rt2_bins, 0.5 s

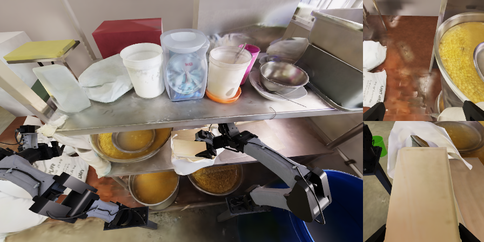R 237 -70 208, 11 86 -50, 99 -11 2, 76. L 274 583 307, 84 -1 -54, 0 -100 2, 92. Camera -101 26 827, 65 -4 -76, -9 -100 -2

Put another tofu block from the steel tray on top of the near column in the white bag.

0 128 127 128 128 130 127 51 128 128 128 128 128 128 0
